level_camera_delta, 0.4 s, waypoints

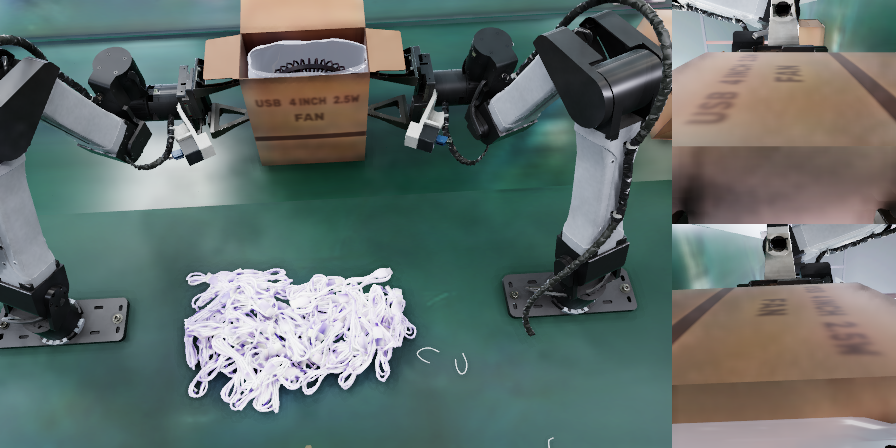R 51 667 553, -100 0 -7, 0 -100 2, 88. L -163 666 542, 100 -1 5, 1 100 0, 85. Camera 809, -1 90 43, 100 2 0

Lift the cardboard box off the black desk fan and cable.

R489489519482499499499 L508493519481502499501
